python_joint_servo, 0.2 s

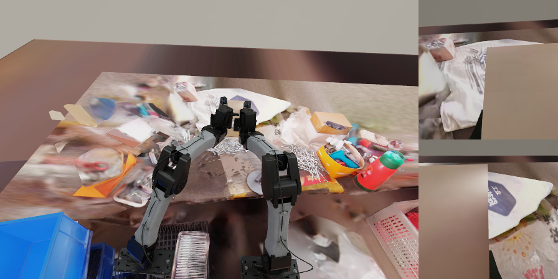R joints 12 122 92 5 15 5, 612 -145 174, 92 -7 -39, -6 -100 2, 4. L joints -29 135 115 -2 -26 -9, 617 -29 193, 94 -2 -33, -3 -100 -2, 5. Camera -116 -3 831, 66 3 -75, 6 -100 2
right.servo_j([0.204, 2.123, 1.608, 0.095, 0.255, 0.086])
right.gripper.move(0.004)
left.servo_j([-0.514, 2.349, 2.009, -0.036, -0.460, -0.148])
left.gripper.move(0.005)

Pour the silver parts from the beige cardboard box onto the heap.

right.servo_j([0.205, 2.113, 1.638, 0.136, 0.227, 0.069])
right.gripper.move(0.000)
left.servo_j([-0.498, 2.338, 2.027, 0.003, -0.474, -0.137])
left.gripper.move(0.004)
